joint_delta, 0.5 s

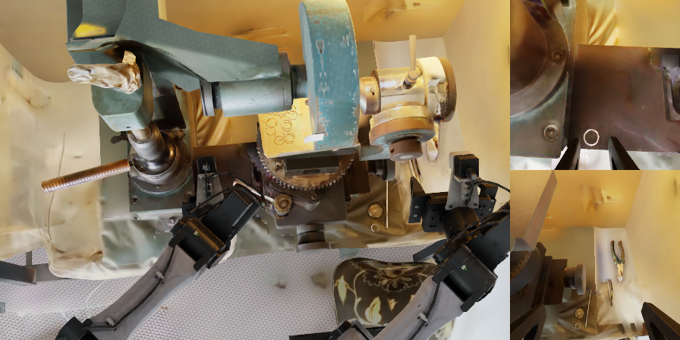R joints -53 68 75 -54 -40 -35, 269 -402 306, 83 -1 -56, -2 -100 -1, 92. L joints -48 93 74 -48 -27 -43, 311 5 159, 58 4 -81, 2 -100 -4, 28. Camera 35 -55 1367, 26 -3 -97, -10 -99 0

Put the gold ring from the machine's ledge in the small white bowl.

L496495500490482484501
